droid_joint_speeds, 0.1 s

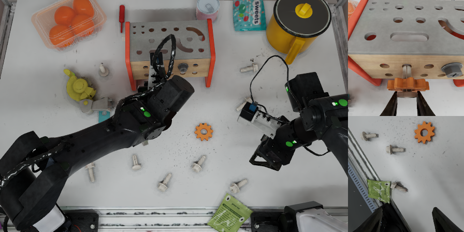R joints 10 72 59 -78 -23 -43, 175 -208 150, -10 39 -91, 79 -53 -31, 69. L joints -48 102 65 -12 -38 -37, 371 44 124, 79 4 -62, 5 -100 1, 25. Camera 12 10 876, 33 -1 -94, 0 -100 1

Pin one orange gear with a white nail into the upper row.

[0.00, 0.00, 0.00, 0.00, 0.00, 0.00, 0.25, 0.01, 0.03, 0.01, 0.02, 0.00, 0.08, 1.00]
